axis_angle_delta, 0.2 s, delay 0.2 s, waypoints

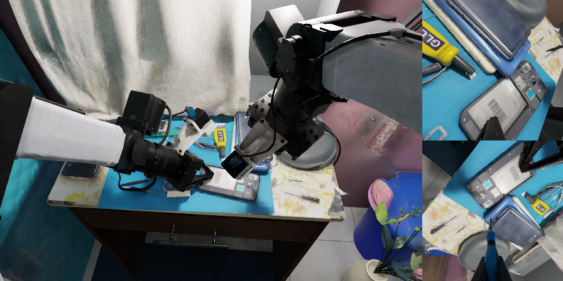R 366 -76 131, 22 8 -97, 68 70 21, 12. L 365 37 22, 21 -70 -68, -68 -61 42, 0. Camera 50 -4 546, 61 6 -79, 8 -100 -2

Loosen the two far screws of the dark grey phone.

right position: 0.0 0.1 0.0; rotation: 0.18 0.98 0.08 1.0; gripper: 0.0
left position: -0.2 0.6 -0.9; rotation: 0.83 0.44 0.33 3.2
